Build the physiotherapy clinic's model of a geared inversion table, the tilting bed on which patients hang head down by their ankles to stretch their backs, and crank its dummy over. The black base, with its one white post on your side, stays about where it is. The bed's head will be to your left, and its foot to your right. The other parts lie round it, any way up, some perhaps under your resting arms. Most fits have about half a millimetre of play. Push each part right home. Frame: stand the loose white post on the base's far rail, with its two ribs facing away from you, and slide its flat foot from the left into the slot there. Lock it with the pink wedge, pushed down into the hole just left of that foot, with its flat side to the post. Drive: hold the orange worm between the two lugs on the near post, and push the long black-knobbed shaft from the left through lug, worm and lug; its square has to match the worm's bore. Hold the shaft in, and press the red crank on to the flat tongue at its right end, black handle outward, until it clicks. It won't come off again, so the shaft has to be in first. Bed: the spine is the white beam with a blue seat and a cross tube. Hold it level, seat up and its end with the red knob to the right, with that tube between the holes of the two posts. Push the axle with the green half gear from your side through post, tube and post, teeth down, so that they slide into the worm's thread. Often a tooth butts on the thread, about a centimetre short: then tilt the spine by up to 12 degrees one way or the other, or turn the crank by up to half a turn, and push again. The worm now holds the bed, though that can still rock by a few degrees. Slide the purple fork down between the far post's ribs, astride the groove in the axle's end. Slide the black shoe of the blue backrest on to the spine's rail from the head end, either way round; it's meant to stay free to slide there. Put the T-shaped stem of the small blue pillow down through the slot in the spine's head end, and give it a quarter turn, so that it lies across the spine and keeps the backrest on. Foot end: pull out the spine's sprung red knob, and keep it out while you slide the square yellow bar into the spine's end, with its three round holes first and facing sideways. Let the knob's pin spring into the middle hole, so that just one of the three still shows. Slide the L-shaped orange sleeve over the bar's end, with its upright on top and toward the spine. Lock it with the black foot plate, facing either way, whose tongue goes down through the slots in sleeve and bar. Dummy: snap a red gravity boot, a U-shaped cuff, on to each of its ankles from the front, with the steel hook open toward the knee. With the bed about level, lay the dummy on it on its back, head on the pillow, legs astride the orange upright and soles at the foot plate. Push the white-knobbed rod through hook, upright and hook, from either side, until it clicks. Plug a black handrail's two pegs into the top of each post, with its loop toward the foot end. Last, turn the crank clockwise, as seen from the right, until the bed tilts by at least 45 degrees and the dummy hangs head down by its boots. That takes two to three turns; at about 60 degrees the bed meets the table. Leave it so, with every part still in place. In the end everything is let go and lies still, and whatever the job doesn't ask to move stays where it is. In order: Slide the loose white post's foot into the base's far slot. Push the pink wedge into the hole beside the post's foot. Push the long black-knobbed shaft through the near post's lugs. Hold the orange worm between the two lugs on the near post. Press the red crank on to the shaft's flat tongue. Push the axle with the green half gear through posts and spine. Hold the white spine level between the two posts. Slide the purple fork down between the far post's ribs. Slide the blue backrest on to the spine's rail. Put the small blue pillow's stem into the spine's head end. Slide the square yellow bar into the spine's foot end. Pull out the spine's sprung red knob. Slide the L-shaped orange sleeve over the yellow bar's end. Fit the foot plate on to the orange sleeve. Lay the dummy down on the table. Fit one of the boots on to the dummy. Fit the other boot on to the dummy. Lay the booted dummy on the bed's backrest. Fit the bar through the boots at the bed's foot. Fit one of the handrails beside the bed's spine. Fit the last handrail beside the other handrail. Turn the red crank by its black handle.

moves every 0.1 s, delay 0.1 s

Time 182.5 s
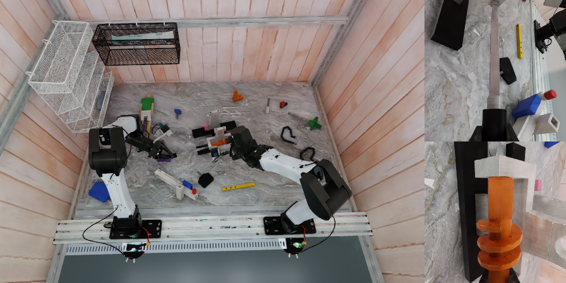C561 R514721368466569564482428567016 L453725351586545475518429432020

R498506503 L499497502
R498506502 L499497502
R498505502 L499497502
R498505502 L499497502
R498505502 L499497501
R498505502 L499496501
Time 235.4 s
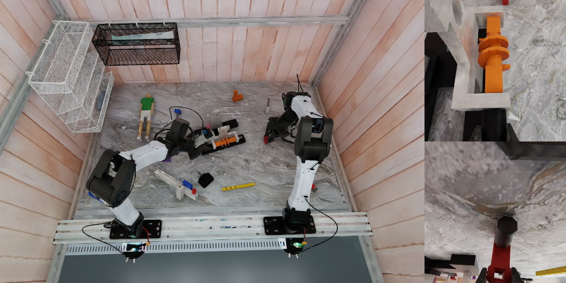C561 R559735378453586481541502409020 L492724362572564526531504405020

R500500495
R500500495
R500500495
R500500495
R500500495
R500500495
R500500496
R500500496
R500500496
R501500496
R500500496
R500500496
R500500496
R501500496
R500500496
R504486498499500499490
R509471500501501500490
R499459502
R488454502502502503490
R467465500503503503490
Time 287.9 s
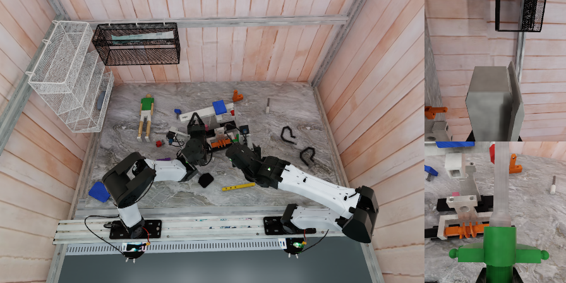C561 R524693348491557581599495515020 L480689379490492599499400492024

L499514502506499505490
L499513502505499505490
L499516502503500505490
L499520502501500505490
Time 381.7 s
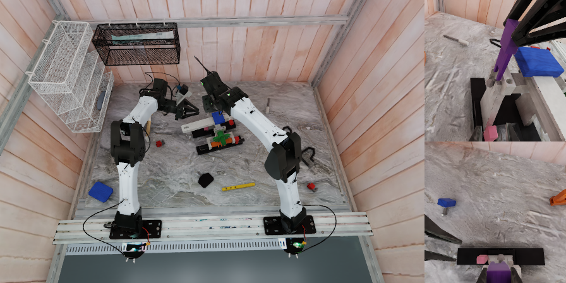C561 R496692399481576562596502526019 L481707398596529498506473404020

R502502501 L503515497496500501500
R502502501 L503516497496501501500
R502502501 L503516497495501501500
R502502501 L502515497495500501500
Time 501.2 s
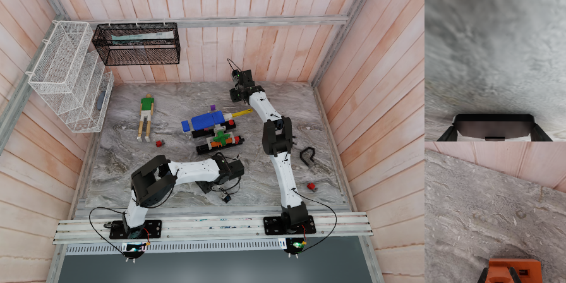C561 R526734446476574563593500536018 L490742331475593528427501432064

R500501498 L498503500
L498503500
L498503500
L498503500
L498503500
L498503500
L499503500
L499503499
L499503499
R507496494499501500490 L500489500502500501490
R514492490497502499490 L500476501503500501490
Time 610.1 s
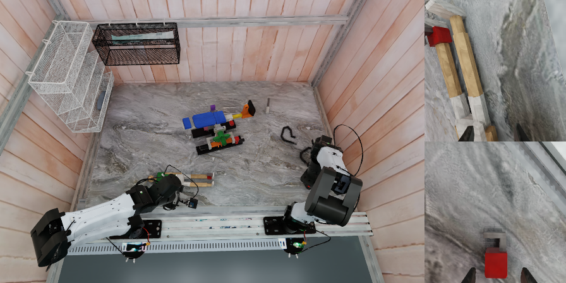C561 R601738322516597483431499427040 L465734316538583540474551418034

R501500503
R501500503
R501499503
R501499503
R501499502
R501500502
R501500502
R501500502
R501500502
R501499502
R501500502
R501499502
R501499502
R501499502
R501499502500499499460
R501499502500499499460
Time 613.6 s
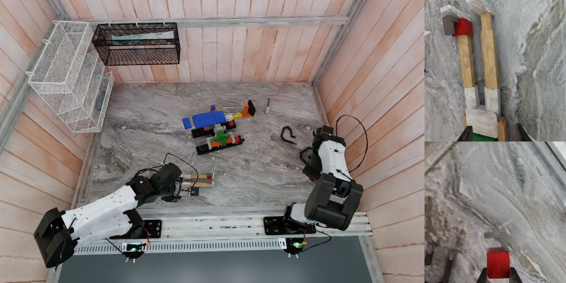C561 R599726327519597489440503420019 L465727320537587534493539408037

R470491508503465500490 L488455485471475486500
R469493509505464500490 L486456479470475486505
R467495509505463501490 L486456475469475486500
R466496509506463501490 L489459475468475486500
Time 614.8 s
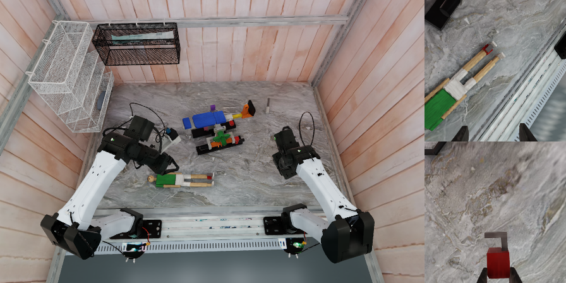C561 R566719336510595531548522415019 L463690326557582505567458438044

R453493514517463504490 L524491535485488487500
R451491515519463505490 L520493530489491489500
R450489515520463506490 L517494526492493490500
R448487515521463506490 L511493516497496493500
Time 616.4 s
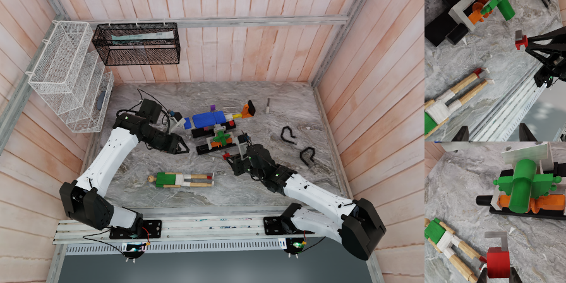C561 R510709343436554555576538552019 L470690340565576501569441459044

R450459496539471509490 L502494499
R451456495541472509490 L501496499
R452452495543473510490 L500497499
R455454493543476509490 L500498499
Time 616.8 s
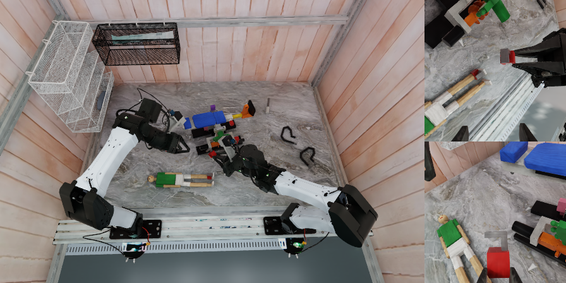C561 R497705343421538549558518579019 L471689340567575501568440458044

R458456492542477509490 L500498499
R463457491539480510490 L500498499
R467458493536482510490 L500498499
R472460493531485510490 L500498499
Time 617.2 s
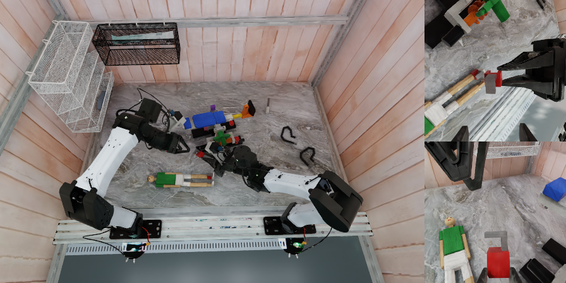C561 R487703342413526542542495590019 L471689340567574501568440458044

R476463492527487510490 L500498499
R487473493518492507490 L500498499
R497483495510496505490
R500485496506497505490
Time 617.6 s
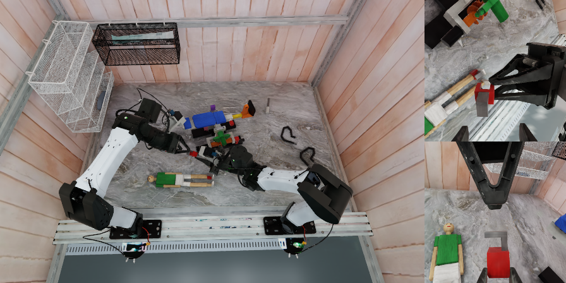C561 R480700341409517537533476591019 L471689340567574501568439458044

R500484497505498505490
R500485496505498505490
R500485496504498506490
R499484496504497506490
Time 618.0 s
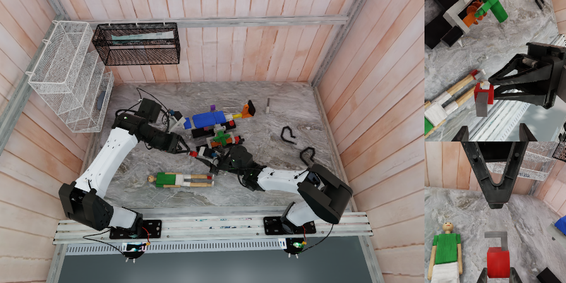C561 R480700341409517537532474591019 L471689340567574501567439458044

R499484496504497506490
R499484496504497506490
R500484496504498506490
R500484496504498506490
R500484496504498506490
R499485496504497506490
R499484496504497506490
R500485496504498505490
R500487496503498505490
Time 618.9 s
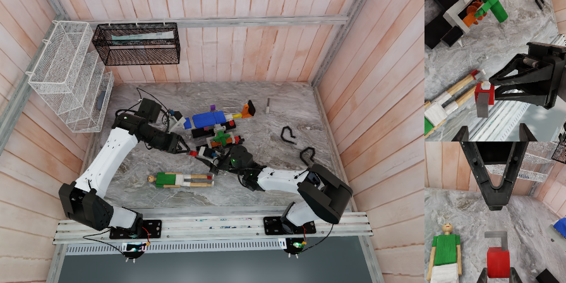C561 R480699341409517537532474591019 L471689340567574501567439458044

R500487496503498505490
R500487496503498505490
R500487496503498505490
R500487496503498505490
R500488496503498504490
R500491497502498503490
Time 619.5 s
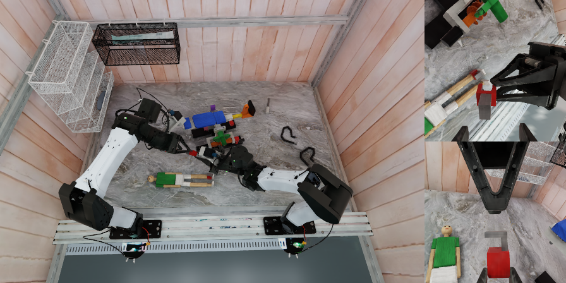C561 R480698341408514537532473591019 L471689340567574501567439458044

R500495497
R500498498
hold
hold
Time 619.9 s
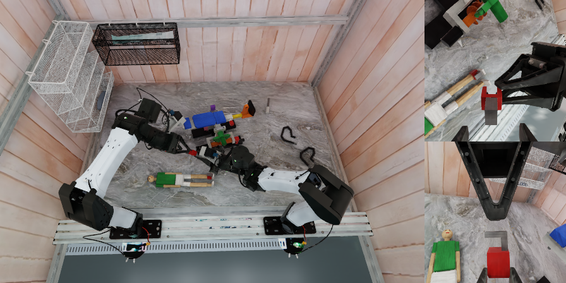C561 R480696341408512536532472591019 L471689340567574501567439458044

hold
L505505500
L510510499500500501500
L513515501501500501500
L514519501501499501500
L512520504502498501500
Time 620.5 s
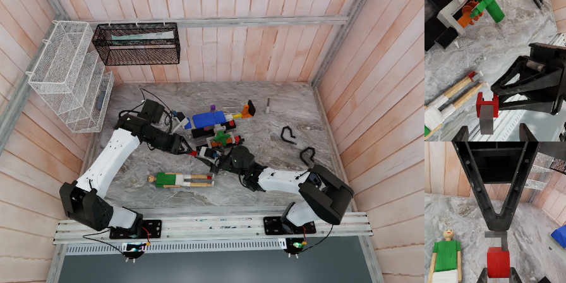C561 R480696340407512536531472591019 L474690340568574500566439457044

L511519507503498501500
L507514507503498501500
L504509506503498501500
L500506506502498501500
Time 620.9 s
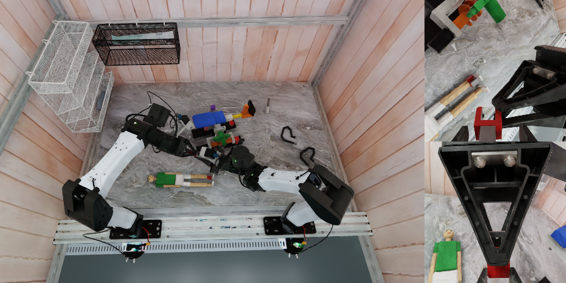C561 R480696340407512536531472591019 L477694340568573501566439455044

L498505505
L497505504
L497505504
L498505503
L499505502
L499505502
L499505502
L498505503
L498505503
L498505503
L499505502
L499505502
L499505502
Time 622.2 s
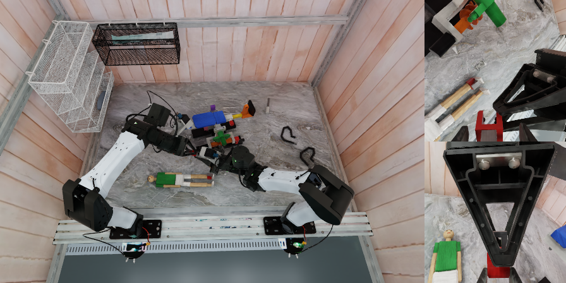C561 R480696340407512536531472591019 L477694341568573502566440455044

L499505502
L499505502
L498507502500498502500
L497509502500498502500
L498509501
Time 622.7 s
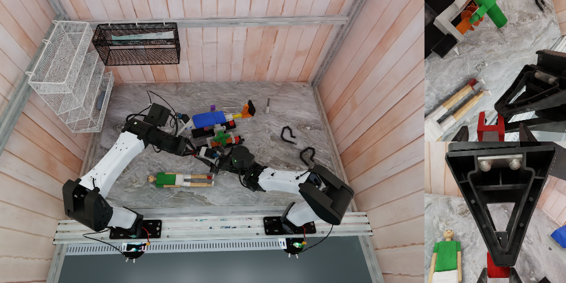C561 R480696340407512536531472591019 L477695341568574503566441455044

L498506501
L499503501
L499502501
L500500500
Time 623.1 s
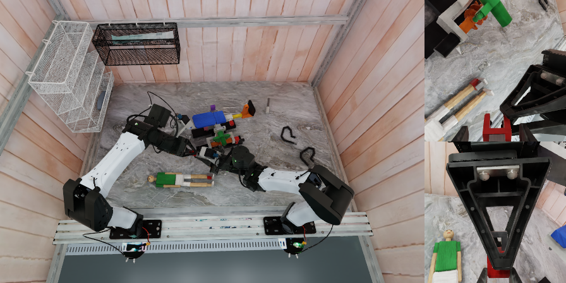C561 R480696340407512536531472591019 L477696341567574503567441455044

L500498499499500500500
L500498500
hold
L500498499
L501498499
L501498499
L500498500
hold
hold
L501498499
L501498499
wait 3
L500500500499500500460
L500500500499499500460
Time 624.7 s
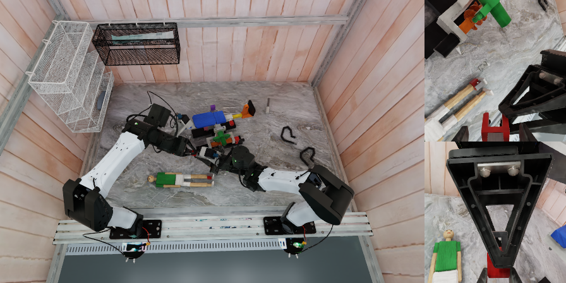C561 R480696340407512536531472591019 L477695341567574503567441455033

L500501500500499500478
L500501500500500500479
L500501500500499500479
L500501500500499500479
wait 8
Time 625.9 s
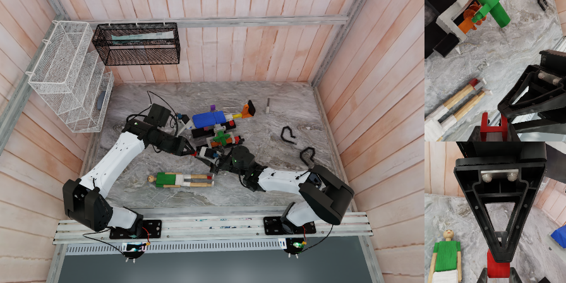C561 R480696340407512536531472591019 L477695341567574503567441455022

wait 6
R499500501
hold
hold
R499500501500500500516
R499500501500500500516
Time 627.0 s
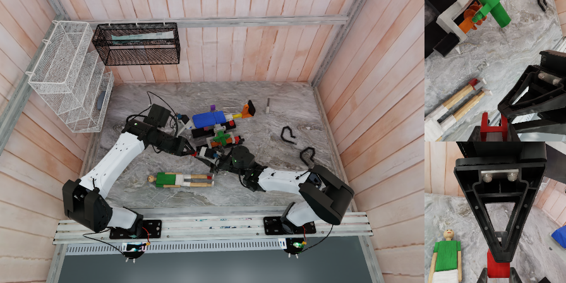C561 R480696340407512536531472591019 L477695341567574504567441456022

R499500501500500500514
hold
L500499498
L500499498
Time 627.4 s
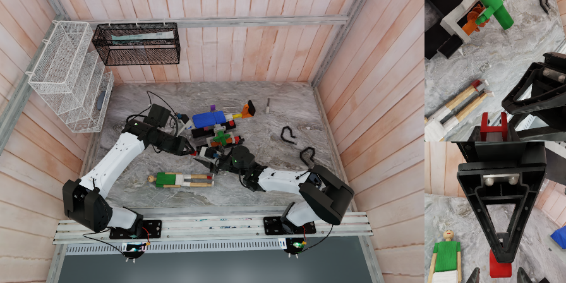C561 R480696340407512536531472591033 L476695342567574505568442456022

R506502498500499499500 L501499498
R514503496500499498500 L501499497
R523502491 L501499497
R530502487 L501499498
R526505477499500493500 L504508493497505503490
R520511468499502489500 L506516488496508507490
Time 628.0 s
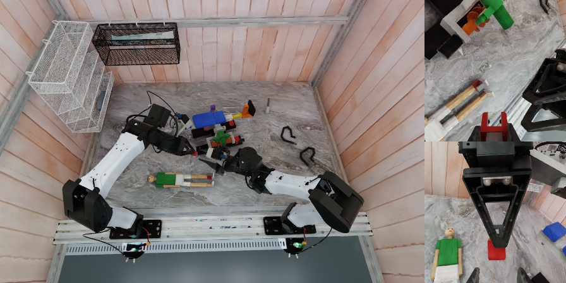C561 R487694338407510536532471590033 L476696342567574505568442456022

R518521461499504482500 L511521488499514511490
R519534458499506476500 L514522489503518513490
R528551461502509468500 L515525489508523516490
R537564464505512461500 L514527488511526517490
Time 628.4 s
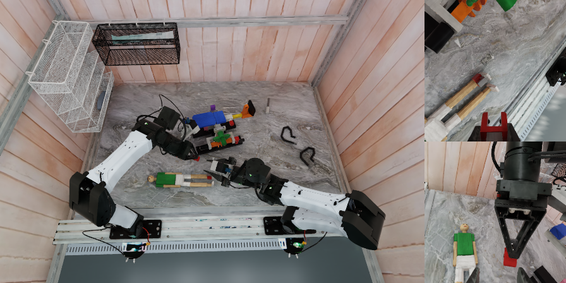C561 R491691324408515536529466589033 L480702339559580497568448447022

R543573472510512456500 L513531485511529519490
R548575480514512454500 L510533484511530521490
R549576491519511453500 L508532485511531521490
R549574496522509452500 L507531485511532521490
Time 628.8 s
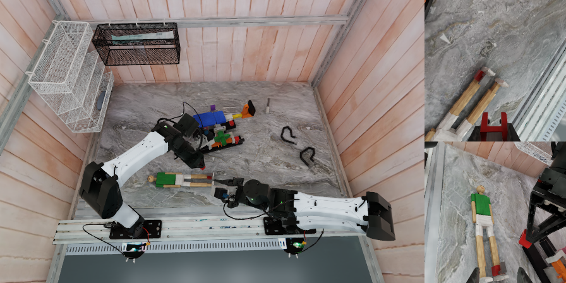C561 R498705311418540542519450584033 L486711334542590491557466425022

R545563502525507456500 L505529485511533520490
R541552505526506460500 L504528485511533520490
R536540507525504467500 L501525486510532519490
R532532508523503471500 L500522487509530518490
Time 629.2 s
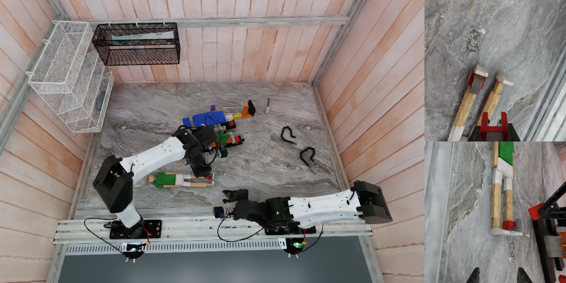C561 R508723307439558554497430572033 L490721329523597492533484407022

R525521509520502479500 L499518489507527516490
R519515508517502483500 L498516490506524515490
R512507507511502491500 L498512492505521513490
R507501505506502497500 L497510493504518512490
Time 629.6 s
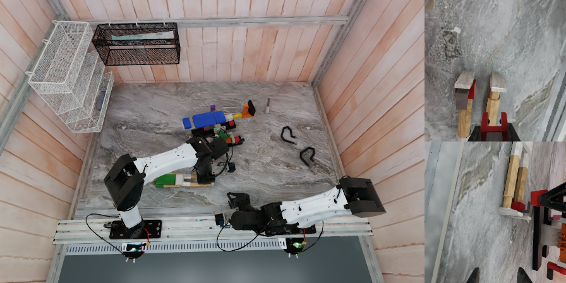C561 R512729308450559563483422560033 L491726325508600496509496401022

R505499505504502499500 L499505498503512507490
R505500504503501499500 L500503502502507502490
R506501504503501498500 L500501502501504500490
R507502503503501497500
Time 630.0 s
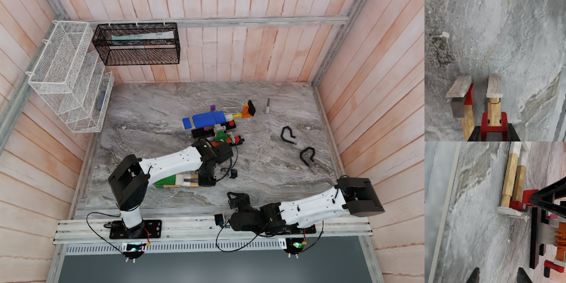C561 R512729308450558565484421559033 L492728325504600500499500400022

R507503503503501497500 L497501499
R507503504503501497500 L496501498499501502490
R507503504503501497500 L495501497498501503490
R507503504503501497500 L494501496498501503490
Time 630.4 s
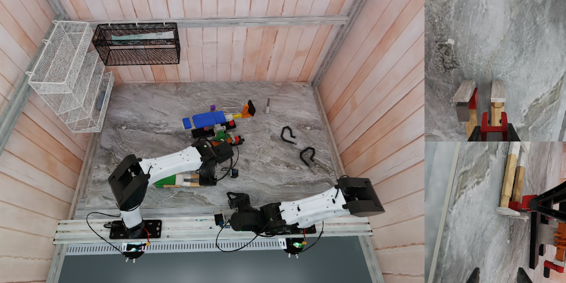C561 R512728308450557565485420559033 L493728326506600501498502400022

R507503503503501496500 L494501497498501503490
R508503503503501496500 L495501497498501503490
R507503503503501496500 L495501497498501503490
R507503503503501496500 L495501496498501503490
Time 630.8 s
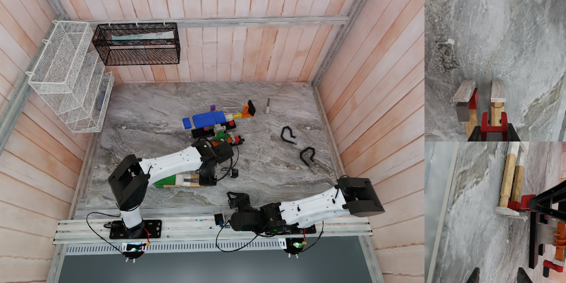C561 R512728309450557565485420558033 L493728326506600501498502400022

R507504503502501496500 L495501496498501503490
R507504502502500496500 L495501497498501503490
R507504502502500496500 L495501497498501503490
R507504502502500496500 L497507497498501503490
R507504502502500497500 L500512496497502503490
R507504502502501497500 L499515495497503504490
R506503502502501497500 L497518494496503505490
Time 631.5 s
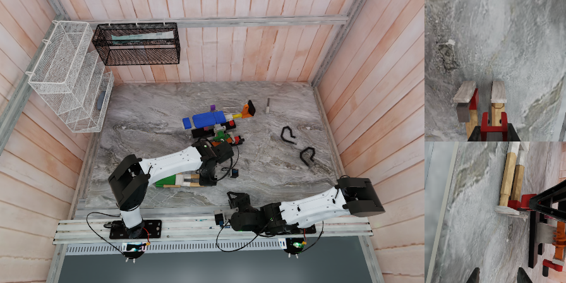C561 R513729309450557565484420558033 L494728326506600502498502400022

R504502502502501497500 L496520492496502505490
R504502502501501497500 L497521492496502504490
R504502501501500497500 L497516492497501504490
R504502501 L498512493497501503490
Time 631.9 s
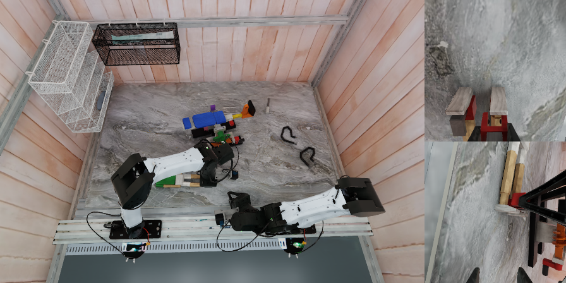C561 R513729309451557566484420557033 L493733326504600501497501400022

R504502501 L498508493497501503490
R504502501 L497507493497501503490
R504502501 L496503497498501502490
R504502501 L496500500499500501490
R504502501 L496500500
R504502501 L496500499
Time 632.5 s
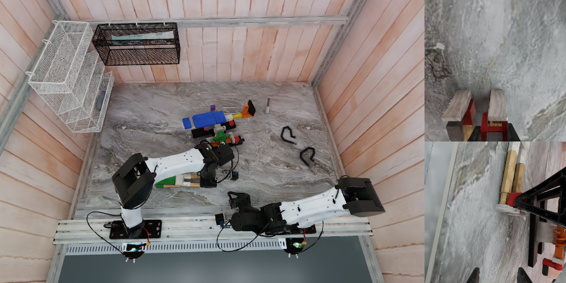C561 R513729309451557566484420557033 L494734326504600501497501400022

R503501501 L497500498
R502501501 L497500498
L497500498
L497500498
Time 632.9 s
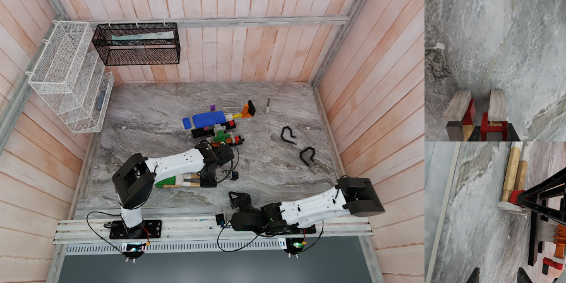C561 R514729309452558566482420557033 L494734326504600501497501400022

L497500498
L497500498
L497500498
L497500498
L498500499
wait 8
L501501497499500502490
L503502496499500503490
L503502497499500503490
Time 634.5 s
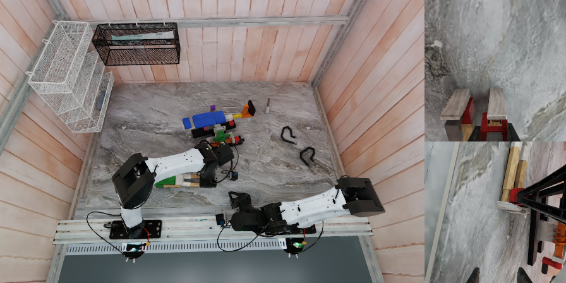C561 R514729309452557566482420557033 L493734325503600500496500400022

L504502499
L504508499
L505513499501499501490
L504515499
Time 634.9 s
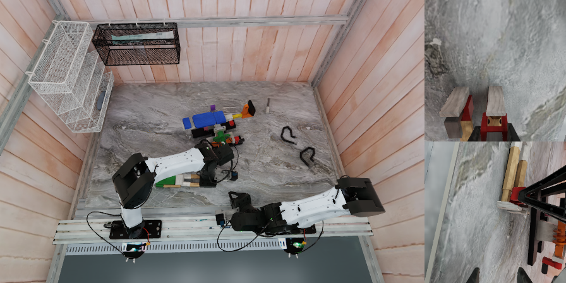C561 R514729309452557566482420557033 L493733325503600499496500400022

L504517499
L504517499
L505516499
L504514499
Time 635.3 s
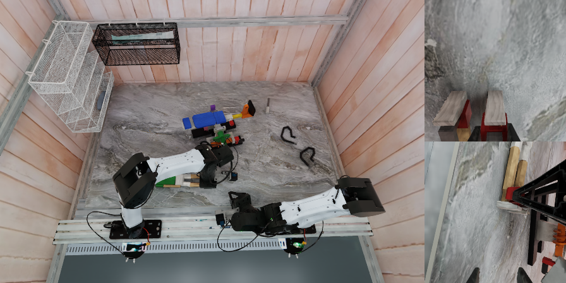C561 R514729309452557566482420557033 L493735325503600500497500400022

L503513499
L503510501
L502506502500500500490
L502506502
L502507502
L503507500
L503507500
L503507500
L503507500
L503506500
L503506501
L502506501
L502506501
L502506501
L503506501
L503506501
L503500500501499501490
L504494498502499502490
L505495499
L506497499
L506497500
L506496501
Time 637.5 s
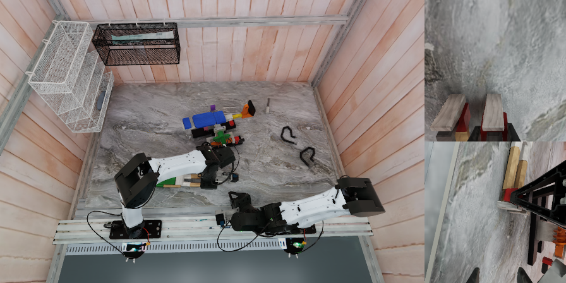C561 R514729309452557566482420557033 L493736325502600500497500400022

L505499501
L503504501
L502506501
L502508501
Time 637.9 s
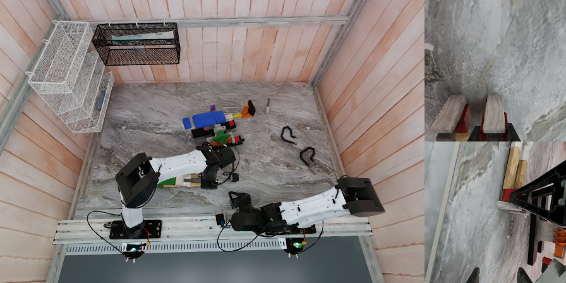C561 R514729309452557566482420557033 L493736325501600500497500400022

L502507500
L502506500
L501504501500499500490
L501502502500499499490
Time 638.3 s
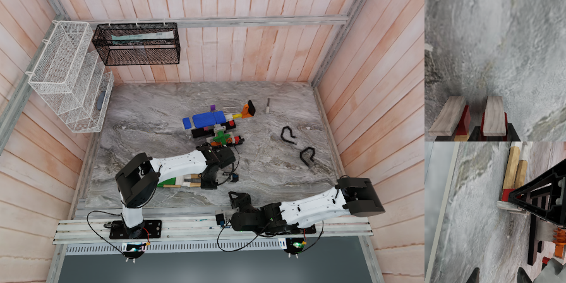C561 R514729309452557566482420557033 L493737325501600501497501400022

L501502502
L502502501
L502502500
L502502500
L502502500
L502502500
L502501500
L502500501
L502500500
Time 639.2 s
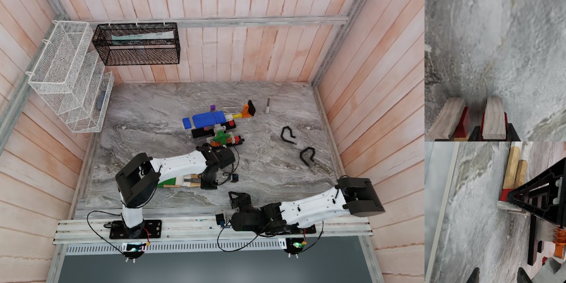C561 R514729309452557566482420557033 L493737325502600501497501400022

L502500500
L502500500
L502500501
L502500501
L499504498498500501490
L496508495496500502490
L494509495496500502490
L493509495496499502490
L494505496497499501490
